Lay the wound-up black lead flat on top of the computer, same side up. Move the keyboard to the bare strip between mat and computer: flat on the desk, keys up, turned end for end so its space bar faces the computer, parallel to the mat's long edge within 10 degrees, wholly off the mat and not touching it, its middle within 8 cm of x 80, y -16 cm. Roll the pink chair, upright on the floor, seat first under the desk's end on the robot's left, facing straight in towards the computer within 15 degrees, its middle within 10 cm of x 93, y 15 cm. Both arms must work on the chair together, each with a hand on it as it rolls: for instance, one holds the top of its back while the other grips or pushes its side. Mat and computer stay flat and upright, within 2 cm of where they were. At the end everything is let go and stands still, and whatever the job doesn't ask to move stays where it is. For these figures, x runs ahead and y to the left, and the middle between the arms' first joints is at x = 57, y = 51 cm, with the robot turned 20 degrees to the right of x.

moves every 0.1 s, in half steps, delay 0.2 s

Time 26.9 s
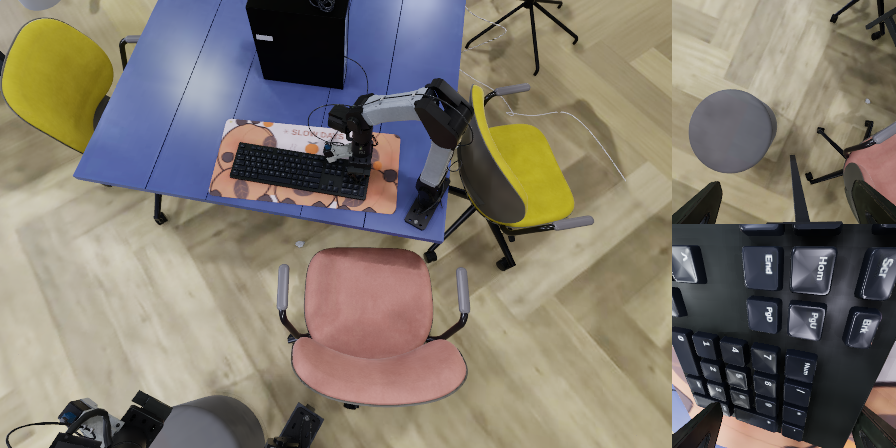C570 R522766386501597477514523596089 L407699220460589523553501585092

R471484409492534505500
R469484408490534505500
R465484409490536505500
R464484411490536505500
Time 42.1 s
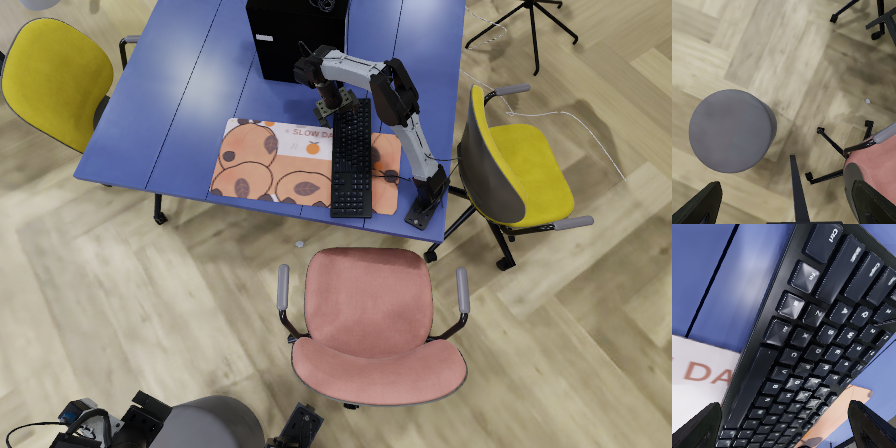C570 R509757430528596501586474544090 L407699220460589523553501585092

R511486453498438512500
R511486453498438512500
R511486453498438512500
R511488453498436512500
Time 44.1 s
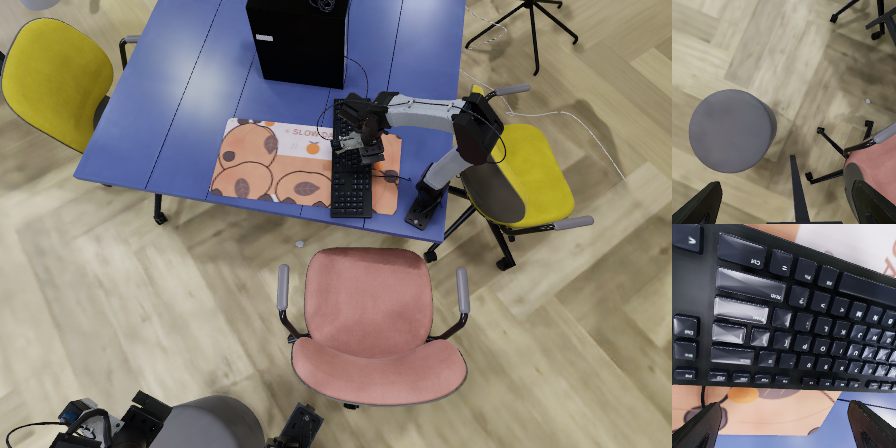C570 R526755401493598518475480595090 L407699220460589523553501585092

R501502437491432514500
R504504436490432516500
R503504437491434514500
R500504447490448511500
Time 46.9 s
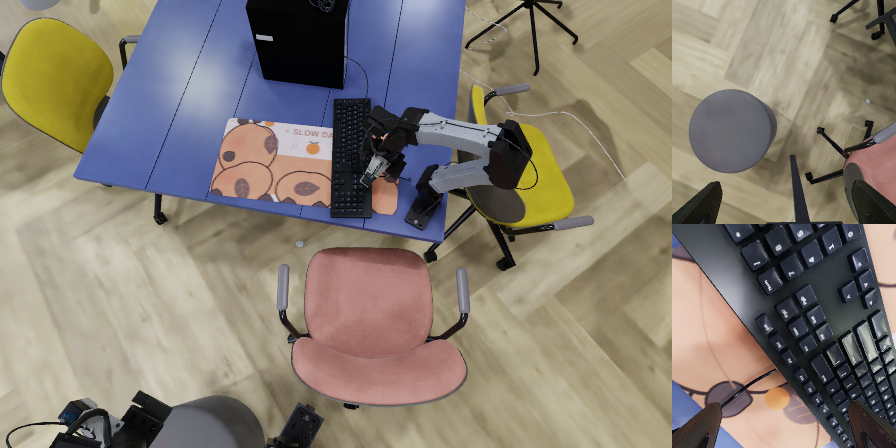C570 R532755385475597503418477552090 L407699220460589523553501585092

R494502481492494505500
R496502482492494504500
R496502482492494504500
R495502483492494505500
R495502483492494505500
R495502483492494504500
R495502483492496504500
R495502483492496504500
R495502483492496504500
R495502483492496504500
R493514483492496504500
R492524482492498504500
R489538483492498504500
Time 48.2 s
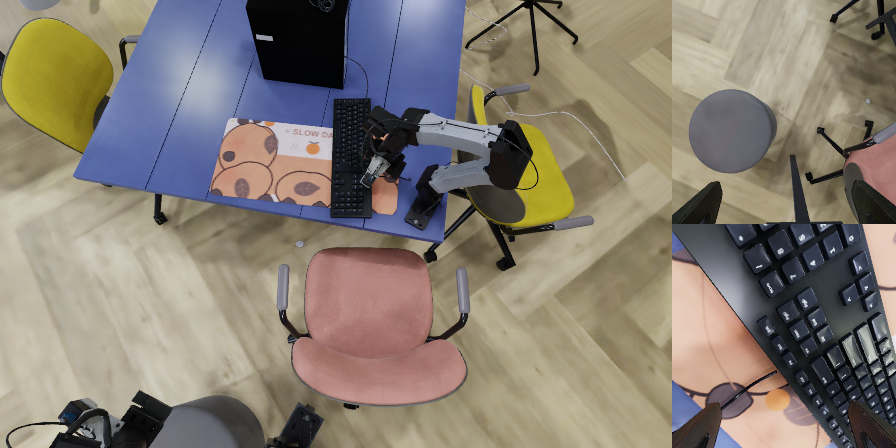C570 R532755385474597503418477551089 L407699220460589523553501585092

R488544485492500504500
R493540485492500504500
R497530486493500502500
R486516486493500502500
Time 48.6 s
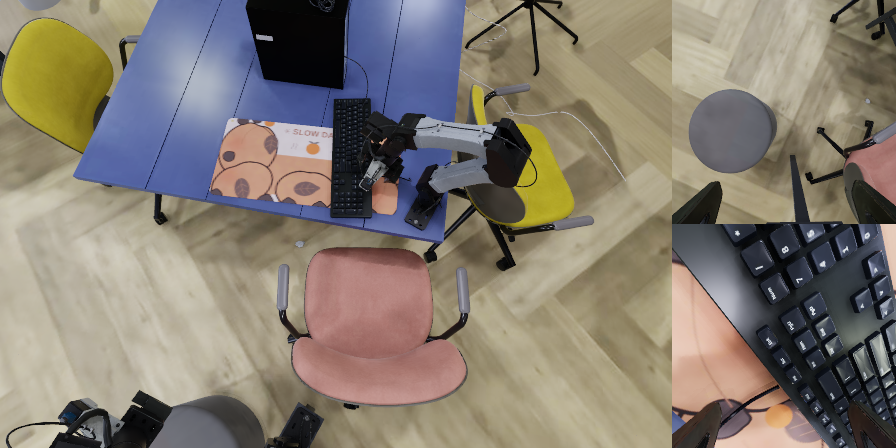C570 R532761384474596503417476551089 L407699220460589523553501585092

R472510488492500504500
R461506490494500504500
R451500493494502504500
R448490496496502505500
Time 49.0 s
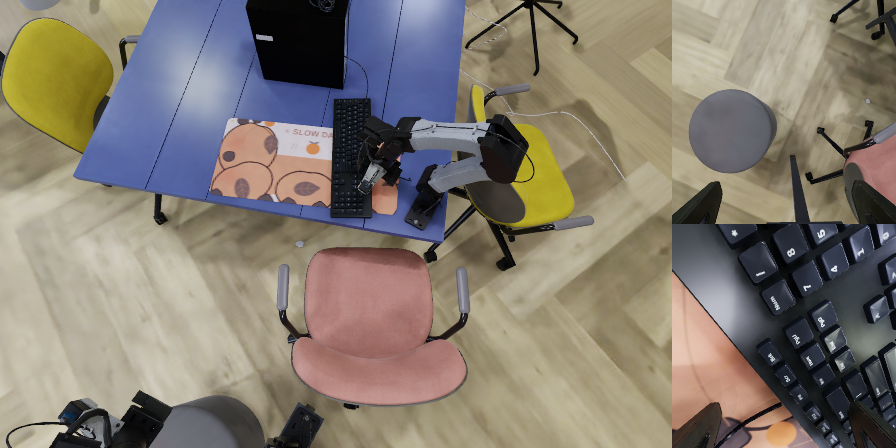C570 R530764383475597501417477551089 L407699220460589523553501585092

R442478501497502508500
R428476504501510509500
R416480504503518510500
R406484509504528508500
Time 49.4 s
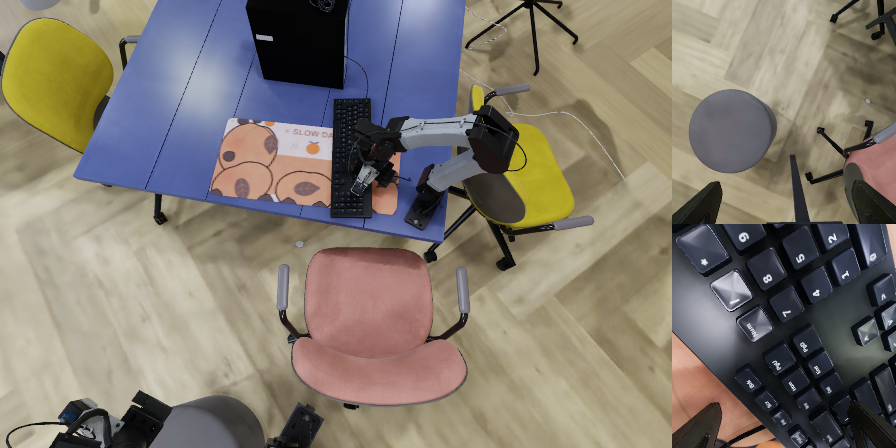C570 R525765383477597500416480551089 L407699220460589523553501585092

R391480514502534511500
R397474514502530518500
R399472521502532518500
R401476528503534514500
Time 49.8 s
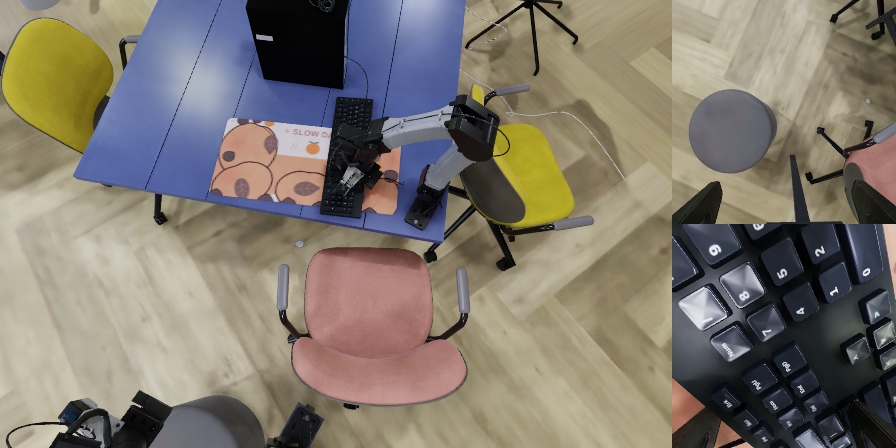C570 R515766383480598505421481558090 L407699220460589523553501585092

R408478526503528514500
R402476535505530515500
R402476543506532513500
R412478538507526511500
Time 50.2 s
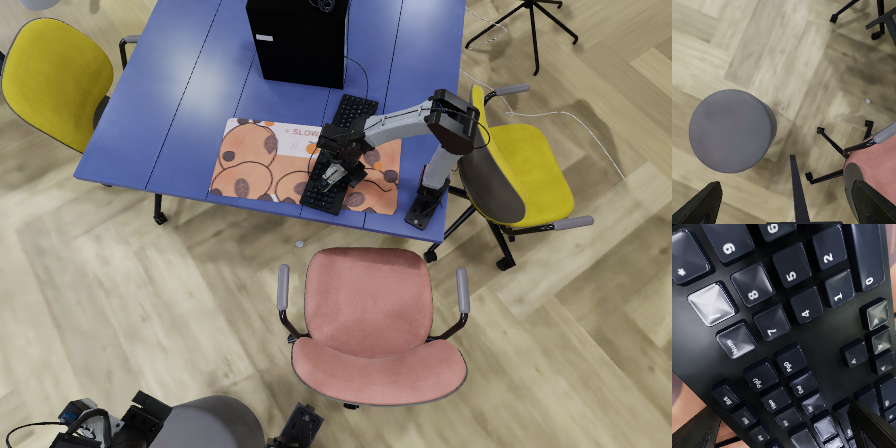C570 R505766386481598508429480568090 L407699220460589523553501585092

R415478548509528512500
R414478556509532512500
R425480549507528511500
R428482557507528509500
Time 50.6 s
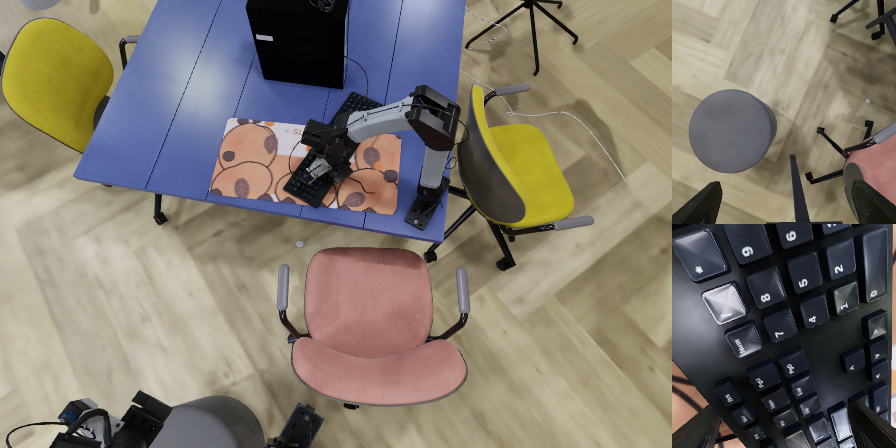C570 R495765391483598513438479575090 L407699220460589523553501585092

R428482570506532506500
R436484566507528509500
R441484576507530509500
R443484582508532507500
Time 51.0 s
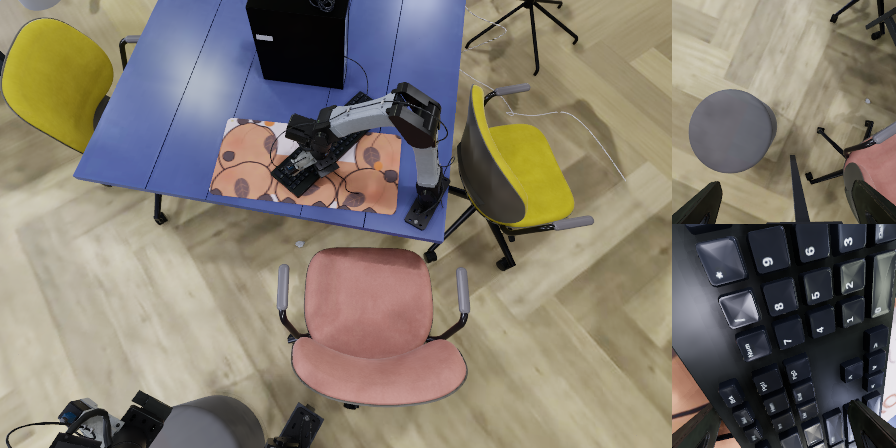C570 R486765397486598517447478582090 L407699220460589523553501585092

R450486575508528507500
R454486581509530505500
R457488591509532503500
R460490581509526505500
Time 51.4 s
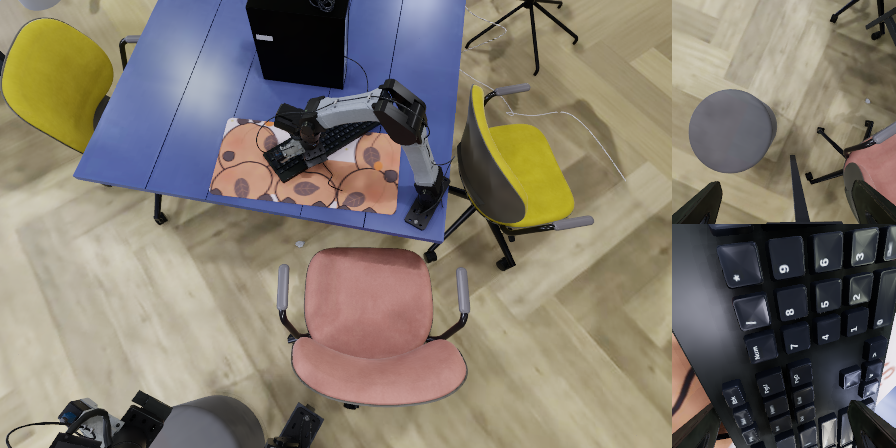C570 R479765406489597520457477587090 L407699220460589523553501585092

R466490590509528505500
R470490595509530503500
R474492584509526503500
R480492593509528503500
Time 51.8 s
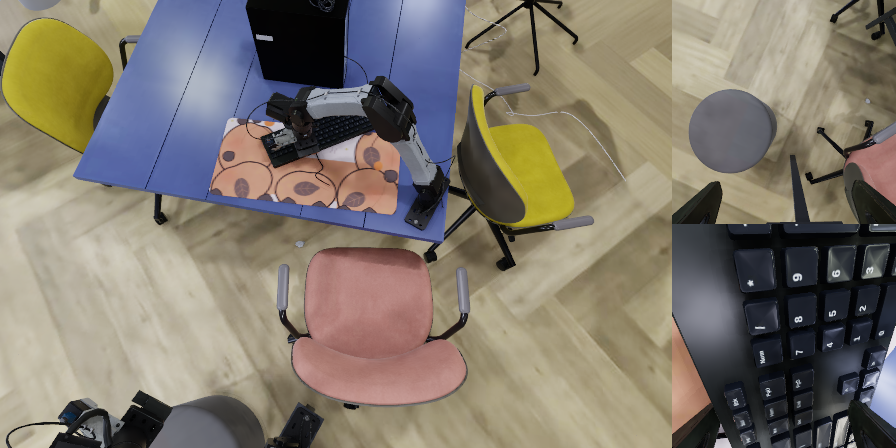C570 R475765416493597522467477592090 L407699220460589523553501585092

R484492598508528503500
R487496591509524503500
R490496598510526508500
R493496602508526507500
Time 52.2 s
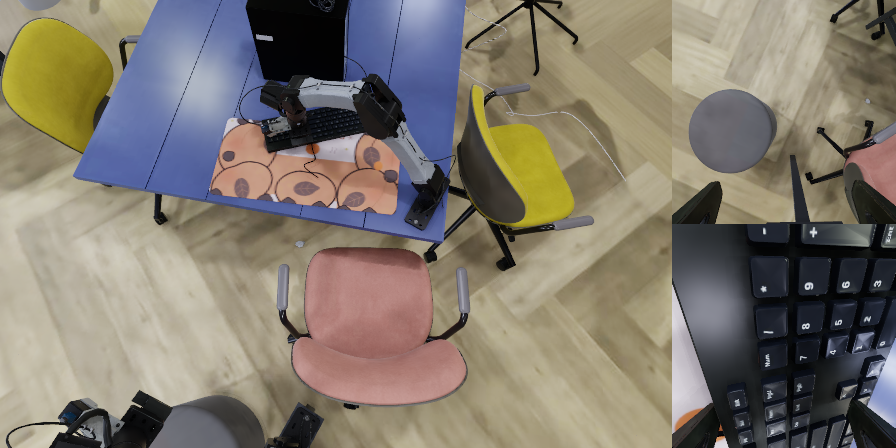C570 R472765426497597523477477595090 L407699220460589523553501585092

R496498594509524505500
R499498591507522509500
R500496583509520510500
R501498579509520512500
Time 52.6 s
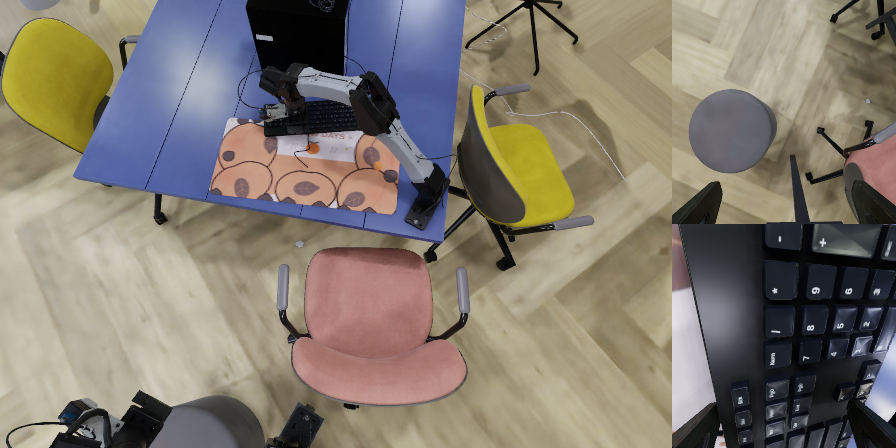C570 R471765437497597523487476596090 L407699220460589523553501585092

R502498571507518509500
R502498565507514509500
R502500560507514509500
R502500558507512509500
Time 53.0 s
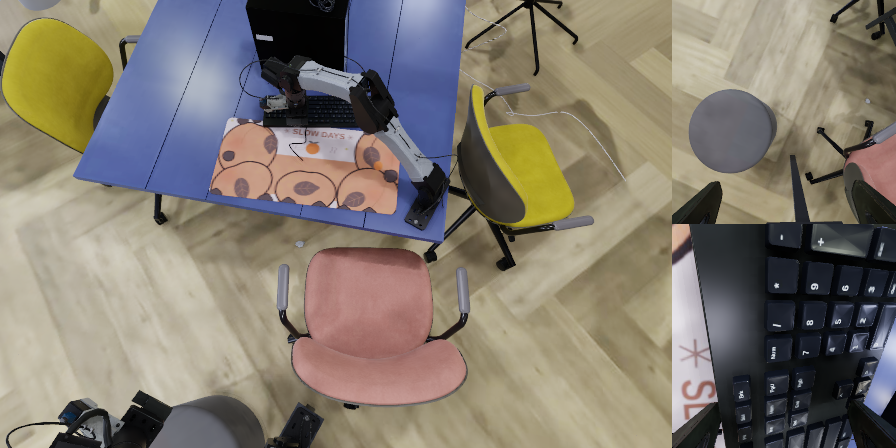C570 R470764443494597524494476597090 L407699220460589523553501585092

R501502558507512509500
R502502558507512509500
R503502556508512507500
R503502556508512507500
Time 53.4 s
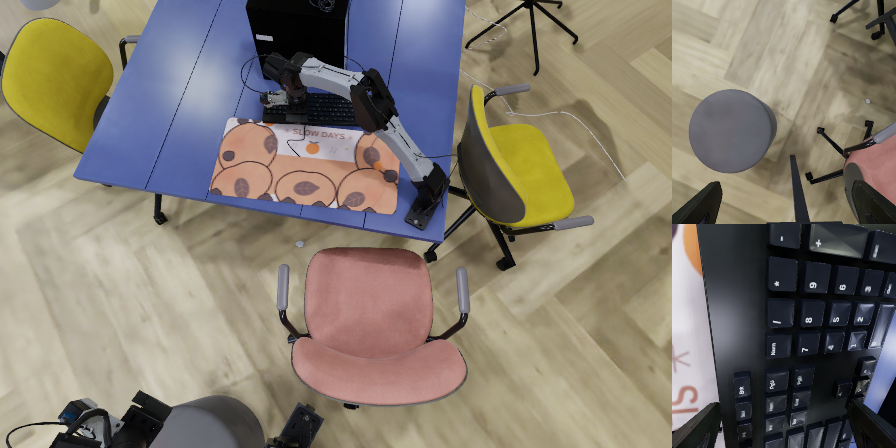C570 R470764446492597524498476597090 L407699220460589523553501585092

R503504552508510507500
R505502546509510505500
R504502542509508503500
R504502542509508503500
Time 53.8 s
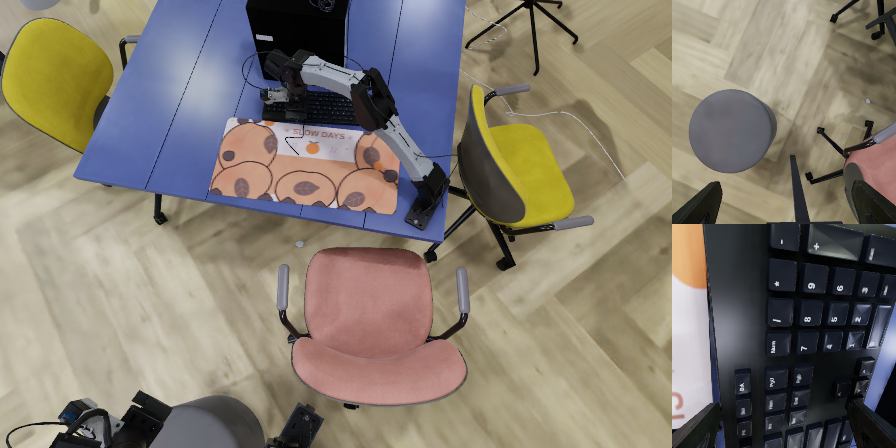C570 R470764449490597524500476597090 L407699220460589523553501585092

R504502542509508503500
R504502542509508503500
R504502542509508503500
R505502538508508503500
R507502532506508500500
R508502526504506499500
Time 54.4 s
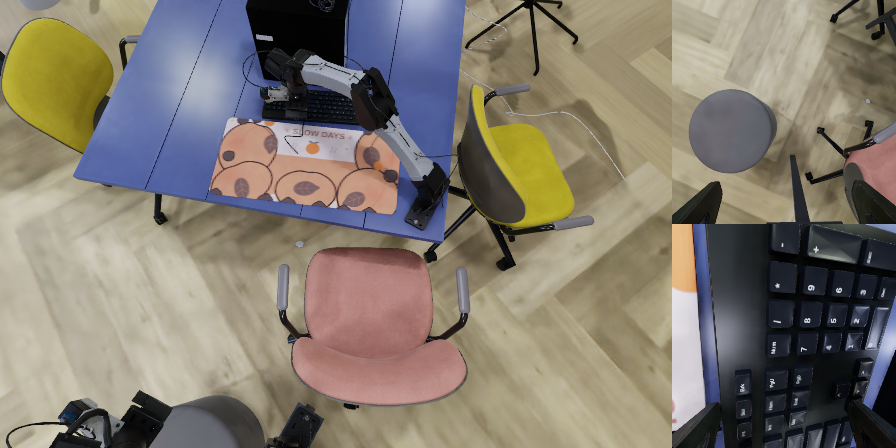C570 R469764450489596525501475597090 L407699220460589523553501585092

R507502522504506499500
R508502520504504499500
R508504518504504499500
R508504518505504498500
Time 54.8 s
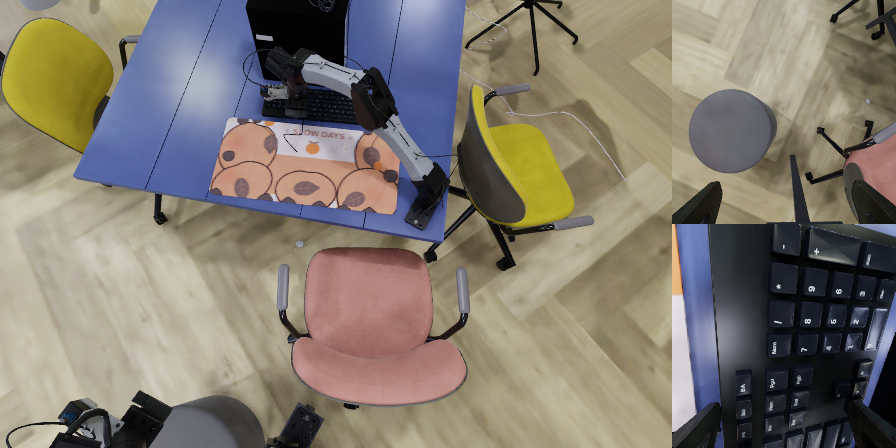C570 R469764452488596526502474597090 L407699220460589523553501585092

R508490495505504498500 L509506510501500496500
R509476474504504499500 L516512521500498494500
R513462447 L525520530501496490500
R513442424 L533528537501494485500
R500420411501500504500 L536530536500492483500
R487424417499496508500 L527522525500490487500
R498440412495496507500 L526524522498490487500
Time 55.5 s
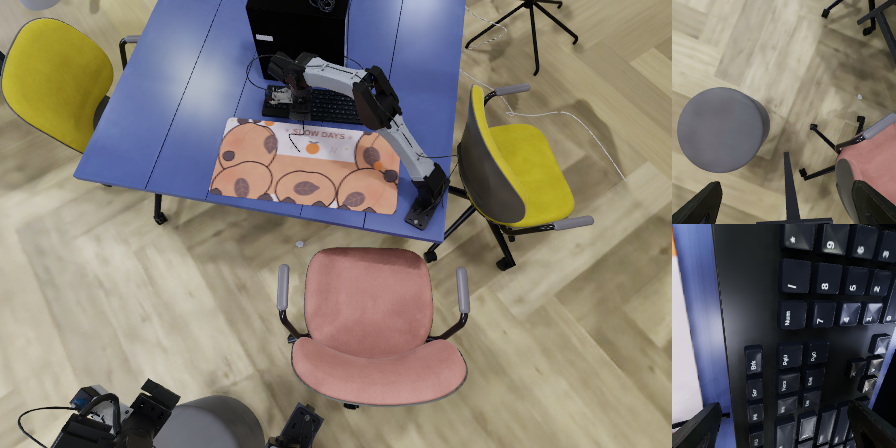C570 R474763448494596528505472596090 L410701226465590526555498584092

R514456403492496504500 L528530527498490487500
R521458393490496503500 L535534534497490484500
R509458410492494505500 L525528524498490487500
R511456410491494507500 L523526523498488487500
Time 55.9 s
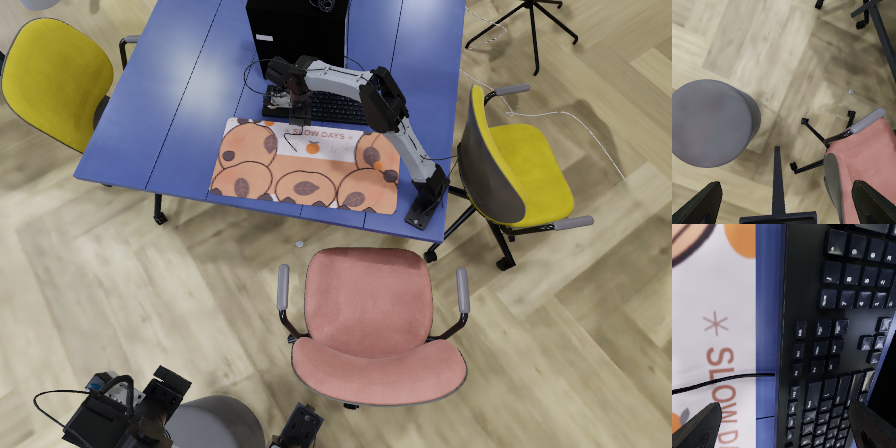C570 R475757438494596528504472596089 L415704232470592526554494584092

R520462403489496507500 L526532528497490484500
R527464391488494504500 L532536535496490482500
R515464405489494507500 L525532526497490486500
R515464405487494506500 L528532523497490486500
